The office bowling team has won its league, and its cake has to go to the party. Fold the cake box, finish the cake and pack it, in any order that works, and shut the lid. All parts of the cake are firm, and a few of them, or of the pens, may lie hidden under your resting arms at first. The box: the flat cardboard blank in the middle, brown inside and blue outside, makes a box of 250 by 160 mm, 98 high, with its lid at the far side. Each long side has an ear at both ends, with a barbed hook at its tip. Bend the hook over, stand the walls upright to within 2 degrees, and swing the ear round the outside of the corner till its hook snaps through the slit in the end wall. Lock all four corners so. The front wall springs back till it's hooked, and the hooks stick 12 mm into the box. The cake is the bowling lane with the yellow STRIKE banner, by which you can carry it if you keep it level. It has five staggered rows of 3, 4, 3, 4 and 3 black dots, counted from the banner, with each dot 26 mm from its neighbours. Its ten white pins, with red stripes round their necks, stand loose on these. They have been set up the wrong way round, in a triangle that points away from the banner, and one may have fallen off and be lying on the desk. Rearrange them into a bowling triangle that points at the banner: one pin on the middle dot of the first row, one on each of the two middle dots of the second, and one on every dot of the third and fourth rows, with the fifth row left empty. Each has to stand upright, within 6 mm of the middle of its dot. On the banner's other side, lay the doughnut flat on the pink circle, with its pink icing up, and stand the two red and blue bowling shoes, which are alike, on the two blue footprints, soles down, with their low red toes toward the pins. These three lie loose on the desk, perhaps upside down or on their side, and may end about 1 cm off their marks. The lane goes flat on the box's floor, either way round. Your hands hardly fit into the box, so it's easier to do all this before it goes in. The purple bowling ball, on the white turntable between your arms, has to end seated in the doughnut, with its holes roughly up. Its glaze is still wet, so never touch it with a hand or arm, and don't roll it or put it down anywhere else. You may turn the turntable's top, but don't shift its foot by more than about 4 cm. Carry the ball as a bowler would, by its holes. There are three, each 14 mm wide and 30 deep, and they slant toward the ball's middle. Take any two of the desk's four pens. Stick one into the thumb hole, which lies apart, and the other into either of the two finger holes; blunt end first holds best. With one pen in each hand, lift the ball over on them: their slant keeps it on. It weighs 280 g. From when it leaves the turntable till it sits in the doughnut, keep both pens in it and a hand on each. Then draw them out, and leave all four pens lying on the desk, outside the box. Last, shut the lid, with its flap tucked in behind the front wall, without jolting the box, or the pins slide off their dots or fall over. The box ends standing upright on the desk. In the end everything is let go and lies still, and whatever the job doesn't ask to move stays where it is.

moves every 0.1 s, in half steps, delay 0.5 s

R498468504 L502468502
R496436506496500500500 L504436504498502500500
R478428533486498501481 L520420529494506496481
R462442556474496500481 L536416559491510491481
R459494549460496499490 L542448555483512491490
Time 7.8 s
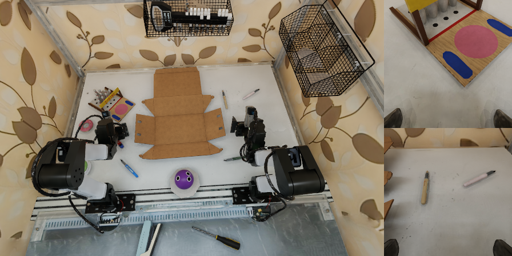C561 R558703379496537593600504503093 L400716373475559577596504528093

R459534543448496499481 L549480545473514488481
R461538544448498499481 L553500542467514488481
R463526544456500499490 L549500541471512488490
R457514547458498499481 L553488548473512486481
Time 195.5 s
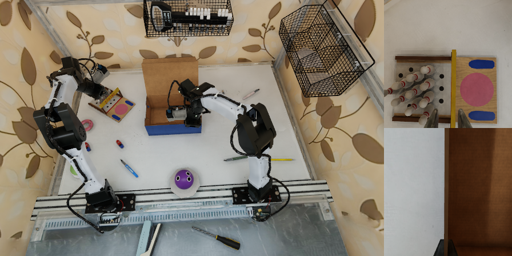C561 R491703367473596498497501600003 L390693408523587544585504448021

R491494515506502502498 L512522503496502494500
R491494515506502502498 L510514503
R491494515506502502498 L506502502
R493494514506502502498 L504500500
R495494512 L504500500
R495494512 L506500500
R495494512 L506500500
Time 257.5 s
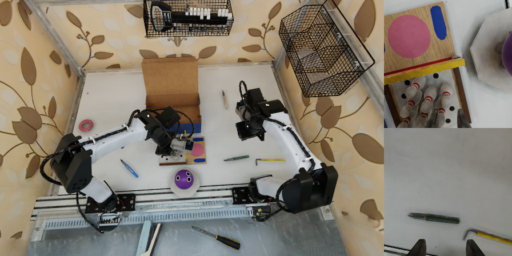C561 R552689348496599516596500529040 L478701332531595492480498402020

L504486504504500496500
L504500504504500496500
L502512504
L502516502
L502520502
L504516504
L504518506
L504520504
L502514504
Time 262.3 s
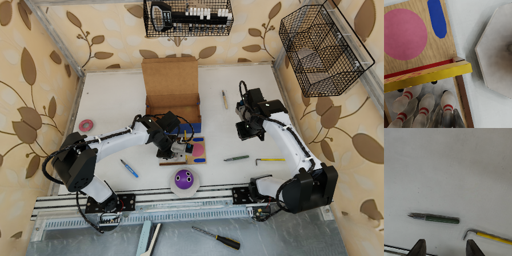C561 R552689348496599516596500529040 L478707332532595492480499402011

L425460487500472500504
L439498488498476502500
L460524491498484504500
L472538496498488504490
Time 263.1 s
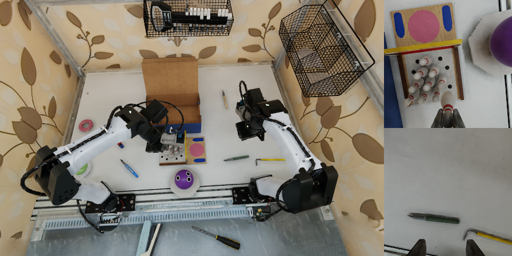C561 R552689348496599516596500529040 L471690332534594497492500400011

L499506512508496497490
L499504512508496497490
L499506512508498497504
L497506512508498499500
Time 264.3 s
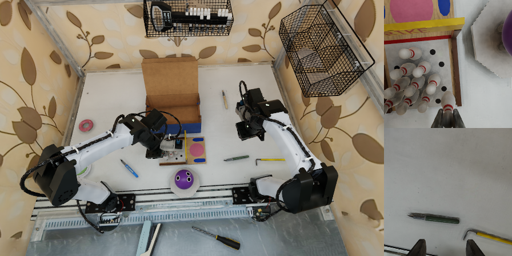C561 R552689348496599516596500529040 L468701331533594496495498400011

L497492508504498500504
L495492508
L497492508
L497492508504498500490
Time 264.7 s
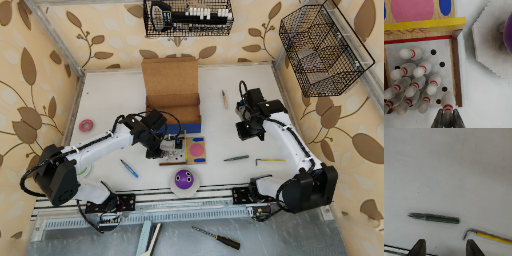C561 R552689348496599516596500529040 L468701331533594497495498400011

L495492508
L497492508504498500504
L495504508
L495512510
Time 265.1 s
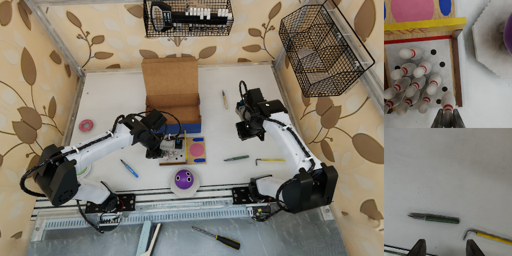C561 R552689348496599516596500529040 L468701331533594497495498400011

L495516510504498500490
L495516510
L499516512506498500504
L499516510
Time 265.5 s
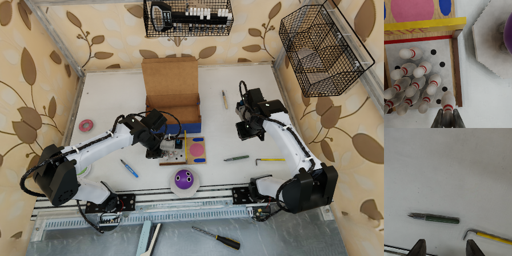C561 R552689348496599516596500529040 L468701331533594497495498400011

L499514510
L499512510504498500490
L499514512
L497510510504498500504
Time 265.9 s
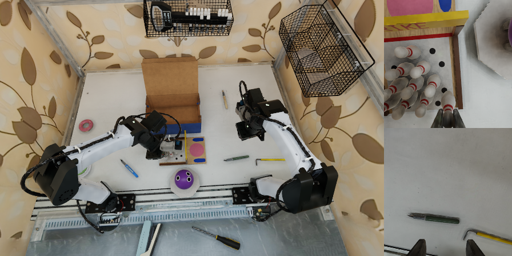C561 R552689348496599516596500529040 L468704331533594497496498400011

L497506510
L497500510
L497498510504498500490
L497498508
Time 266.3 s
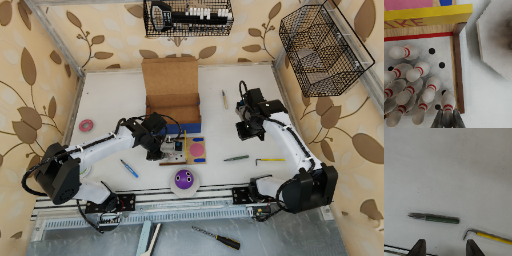C561 R552689348496599516596500529040 L468706331534594497496499400011

L497498508504498500504
L497498508
L496498506
L496498506502498502490
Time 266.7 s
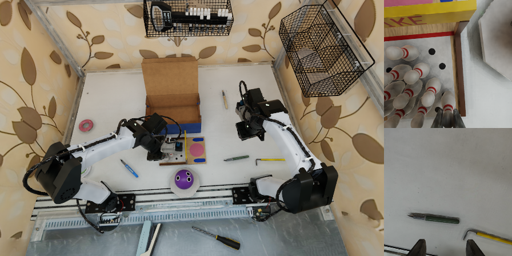C561 R552689348496599516596500529040 L468707331534594497496499400011

L496498506
L496498506502498502504
L496498506
L496498506
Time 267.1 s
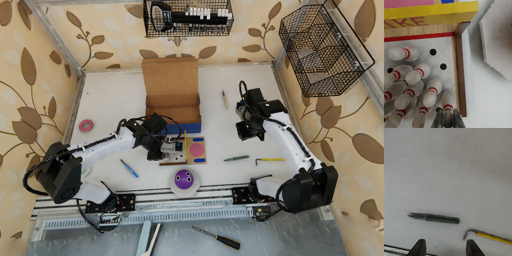C561 R552689348496599516596500529040 L468707331534594498496499400011

L496498506502500502490
L496498506
L498498504502500502504
L498498504
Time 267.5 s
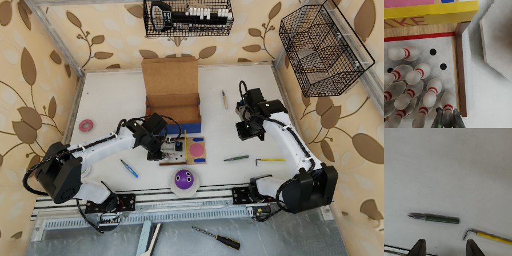C561 R552689348496599516596500529040 L468707331534594498496499400011

L498498504
L498498504502500500490
L498498504
L498498504502500500504
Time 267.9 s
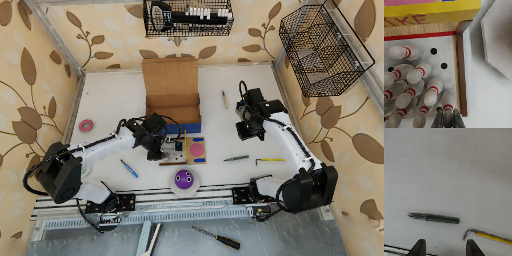C561 R552689348496599516596500529040 L468707332534594498496499400011

hold
hold
L500498502502500500490
hold
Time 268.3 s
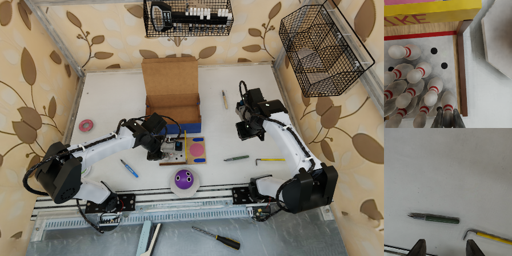C561 R552689348496599516596500529040 L468708332534594498496499400011

L500502502502500500504
L500504500
L500504500502500500490
hold
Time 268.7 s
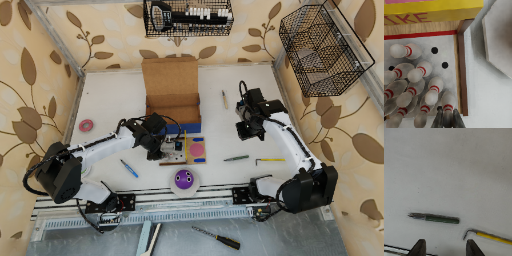C561 R552689348496599516596500529040 L468708332534594498497499400011

L502502502500500500514
L502500500500500500510
L502500500500500500508
hold
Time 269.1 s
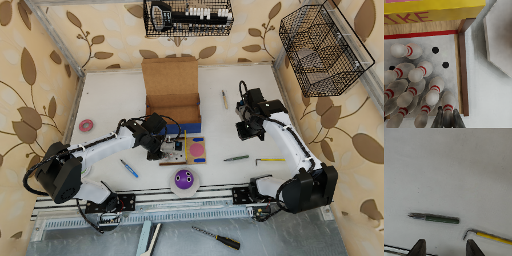C561 R552689348496599516596500529040 L468708332534594499497500400011

hold
hold
hold
hold
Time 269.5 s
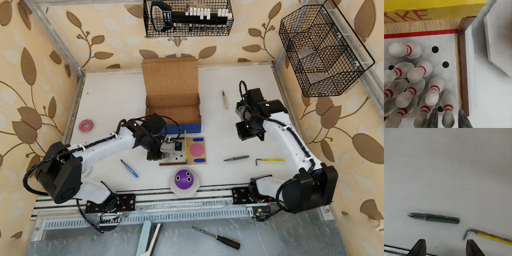C561 R552689348496599516596500529040 L468708332533594499497500400021

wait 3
L500472502
L498446502
L471440514500490502505
L446444525498478502505
L434460522496476504500
L427474519496474506507
L426480521496474506507
L424484525496474506500
L418486529495472508507
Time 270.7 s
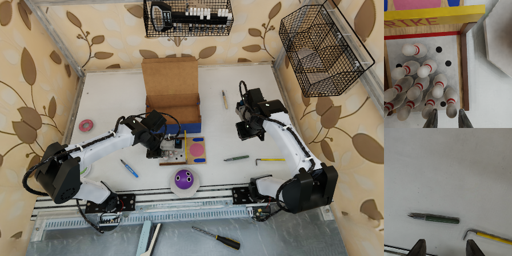C561 R552689348496599516596500529040 L466704334533594499500500400024

L418488527495472508507
L422488527495474508500
L422488529495472508507
L420490531495472508506
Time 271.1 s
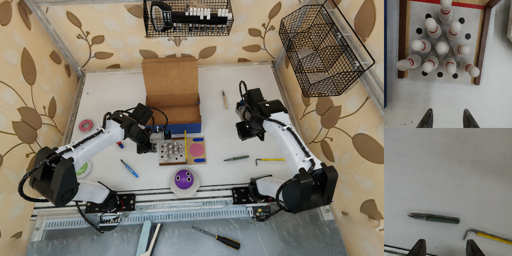C561 R552689348496599516596500529040 L455702339530595502517496401032

L422492529493474508500
L420494529493474508507
L422494529493474508507
L422494527493474508500
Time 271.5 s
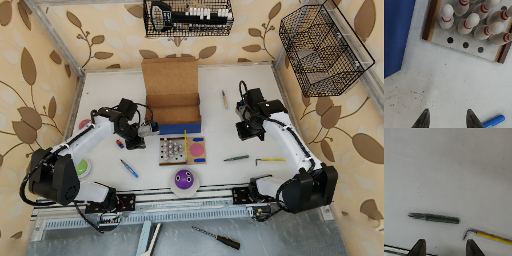C561 R552689348496599516596500529040 L441702344526596504535495406040

L422494527493472508507
L420494529493472508507
L422494527493472508500
L420494529491470507507
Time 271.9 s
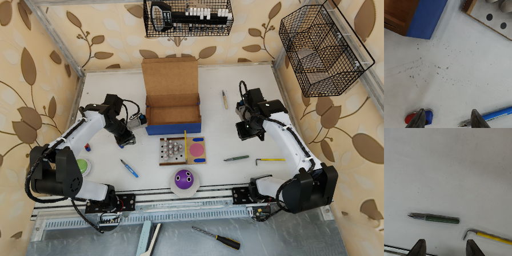C561 R552689348496599516596500529040 L428702350522597506551494414049

L420494527491468507507
L422492527492468505500
L420494525492466505507
L420494525490466505507
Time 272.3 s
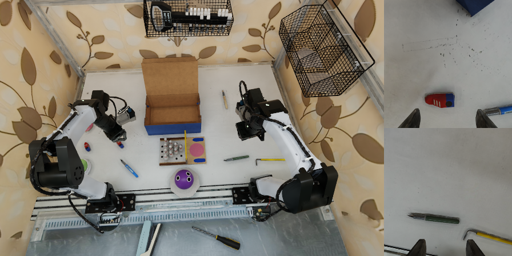C561 R552689348496599516596500529040 L415703355518598507565494424057

L422494525489466507500
L422494525489466507507
L420494523489464507507
L422494521490464505500
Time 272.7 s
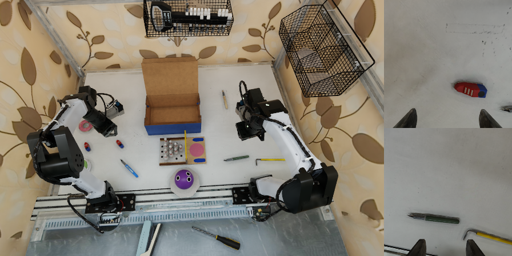C561 R552689348496599516596500529040 L402704361513599508577495436065

L420496521490462505507
L422496521490462503507
L428494521490464501500
L430498521490464501506
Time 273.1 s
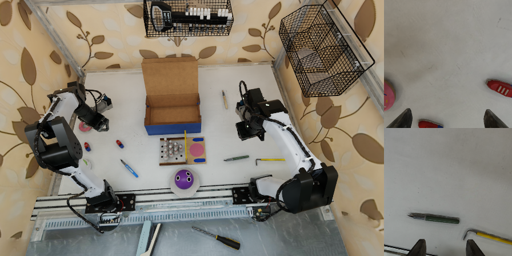C561 R552689348496599516596500529040 L389704368508599507587496450075

L435502518490466501506
L443504512490468501500
L460502503490476499500
L480512495492484497500
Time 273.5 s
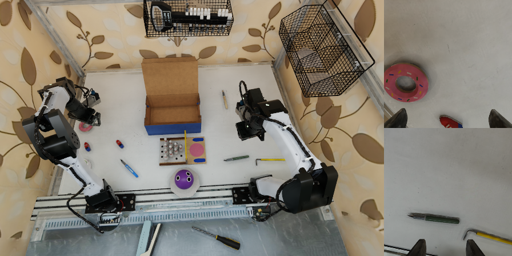C561 R552689348496599516596500529040 L376705374504600506594498467083

L497518490494490498500
L503524490494494496500
L503528490494494496500
L503530490494496496500
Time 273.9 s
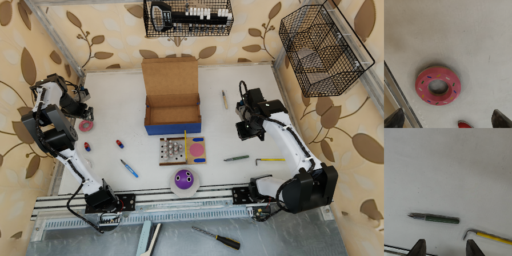C561 R552689348496599516596500529040 L365706379502600505598499482089

L505530490496496496500
L505524490496496496500
L499518488494498500500
L493510487494498504500
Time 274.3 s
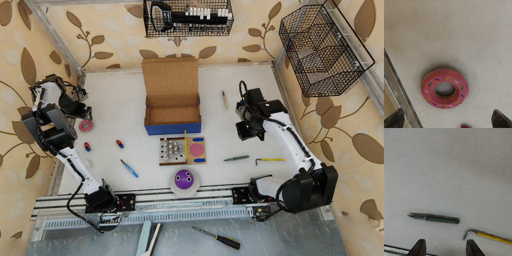C561 R552689348496599516596500529040 L363708380502600504599499487089

L491510485492498505500
L493510484492498503500
L497510484492498501500
L499510486492498499500
